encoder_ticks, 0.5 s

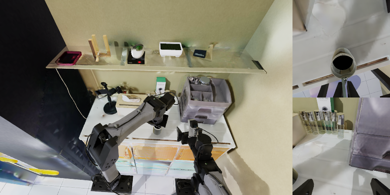R joints 6 34 9 7 -4 -2, 276 -171 95, 93 19 -31, 20 -98 0, 88. L joints -42 96 89 -68 -4 -26, 276 -9 124, 23 -10 -97, -28 -96 3, 9. Camera -96 41 774, 66 3 -75, 5 -100 1
2117,2433,2153,2130,1997,2024,88,1568,3138,3055,1273,2000,1755,9

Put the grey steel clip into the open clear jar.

2117,2433,2153,2130,1997,2024,88,1565,3149,3055,1295,1960,1743,4
